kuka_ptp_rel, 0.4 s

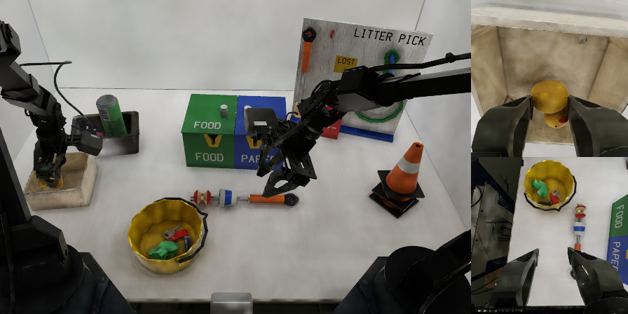R joints 28 -9 44 38 49 -92, 210 -58 172, -7 50 -86, 99 12 -1, 47. L joints 17 25 27 22 39 77, 341 448 40, -5 25 -97, -98 -20 0, 35. Camera -257 -6 697, 72 1 -70, 1 -100 0

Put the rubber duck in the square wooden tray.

R: GRIP(47.6)
L: PTP_REL {A1 -0.01, A2 -0.13, A3 0.38, A4 0.22, A5 -0.51, A6 -0.15}
L: GRIP(47.2)
